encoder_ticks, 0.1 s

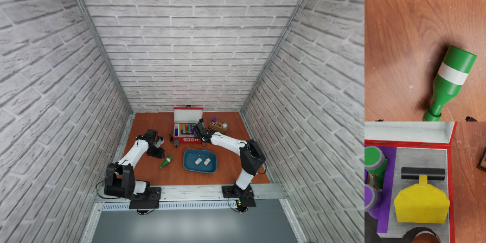R joints 39 101 72 -26 28 31, 393 -85 126, 68 -4 -73, -2 -100 4, 23. L joints -9 78 52 -59 14 10, 224 224 91, 4 -25 -97, -34 -91 23, 62. Camera -124 69 906, 63 -1 -77, -2 -100 0
2496,3202,2867,1754,2369,2395,23,1951,2939,2642,1380,2208,2162,62

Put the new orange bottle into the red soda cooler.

2497,3212,2832,1828,2370,2404,0,1951,2939,2642,1380,2208,2162,62
